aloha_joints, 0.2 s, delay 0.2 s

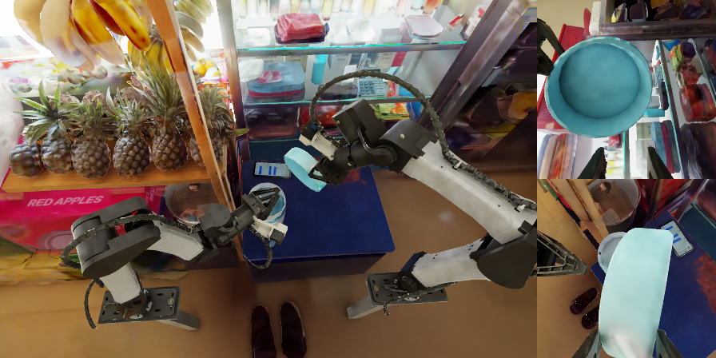R joints 39 80 81 -57 -10 -9, 255 -125 873, 32 48 -82, 79 -61 -5, 44. L joints -62 103 31 73 -7 92, 235 -18 789, 58 -81 1, 3 2 -100, 33. Camera -135 11 1463, 53 -2 -85, -6 -100 -1
[-1.076, 1.802, 0.541, 1.268, -0.128, 1.611, 0.35, 0.685, 1.401, 1.422, -1.001, -0.174, -0.164, 0.47]

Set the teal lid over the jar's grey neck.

[-1.081, 1.256, 0.413, 0.608, -0.141, 1.565, 0.36, 0.732, 1.360, 1.303, -0.832, -0.109, -0.370, 0.42]
